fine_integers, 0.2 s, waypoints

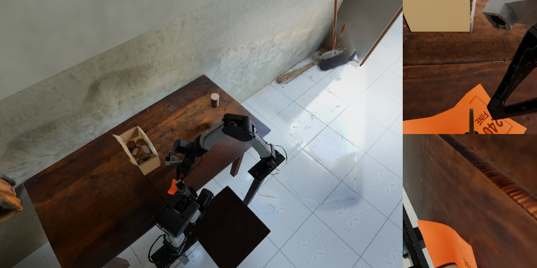R 237 106 12, -25 77 -59, 20 -55 -81, 0. L 199 135 26, 92 -3 -38, -4 -100 -1, 2. Camera -175 300 1147, 41 -35 -84, -65 -76 0
23718,10627,1178,-21692,-3727,1639,0,19869,13548,2616,25993,-644,17391,158

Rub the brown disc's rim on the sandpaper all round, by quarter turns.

23434,10043,19,-22190,-3524,1845,0,20783,13591,2618,26250,-82,17358,0
